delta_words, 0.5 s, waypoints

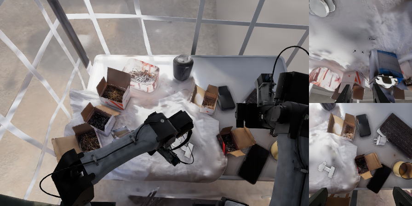R 288 600 272, 3 89 45, 100 -1 -4, 92. L -28 764 257, -22 92 31, -71 7 -70, 33. Camera 903, -2 88 47, 100 2 0

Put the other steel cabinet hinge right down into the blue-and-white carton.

R tipaway 0 L right 81 down 34 away 3 tipnear 27 ccw 6 tipright 28 open 1
